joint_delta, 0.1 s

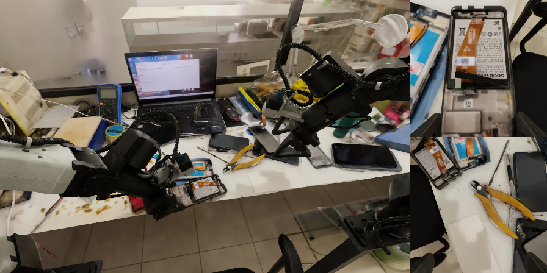R joints 42 70 52 -39 -15 -21, 200 -160 143, 21 54 -81, 92 -38 -1, 85. L joints -55 80 31 -6 14 15, 151 118 37, 14 -60 -79, -96 -26 3, 71. Camera -126 87 488, 74 -12 -67, -16 -99 0

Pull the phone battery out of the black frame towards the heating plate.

R520540467598445449499 L474571566553510510482
